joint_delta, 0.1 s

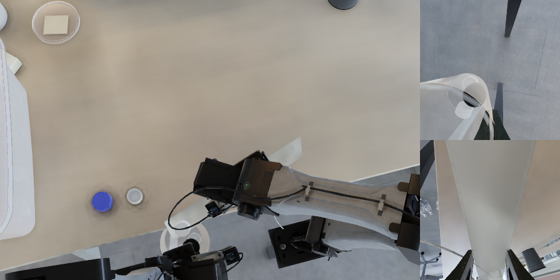R joints 58 70 39 -62 27 -49, 149 -137 68, 36 -29 -89, 90 34 26, 38. L joints -95 86 12 -1 -11 -9, 16 38 -69, 17 -28 -95, -98 -12 -14, 5. Camera -13 14 978, 27 -7 -96, -25 -97 0

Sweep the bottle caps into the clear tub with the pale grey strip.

R552493523498597495462 L500500500500500500495
